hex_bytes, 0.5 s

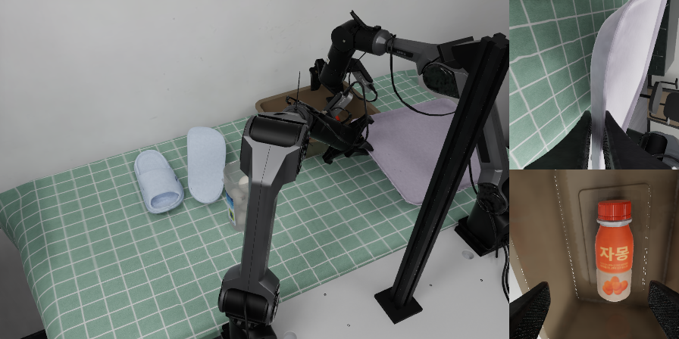R 181 745 1057, -17 97 20, 34 25 -91, 84. L 259 732 839, 75 61 26, 60 -79 11, 8. Camera 872, 0 69 72, 100 0 0

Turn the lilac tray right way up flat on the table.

8138789907388457C446778063E94A7736D76A2FFF
